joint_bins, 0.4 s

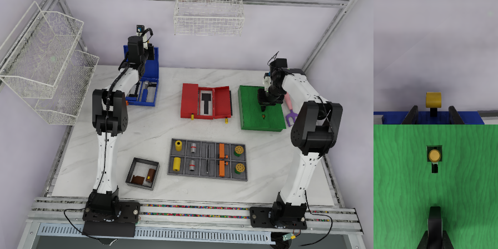R joints 0 124 104 -55 0 1, 477 -305 74, 23 0 -97, -2 -100 -1, 12. L joints -5 145 124 5 -3 -1, 719 250 178, 96 -3 -28, -4 -100 0, 31. Camera -110 45 853, 51 0 -86, 3 -100 2

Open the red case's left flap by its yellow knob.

125 80 78 153 130 122 0 121 89 70 136 117 122 86
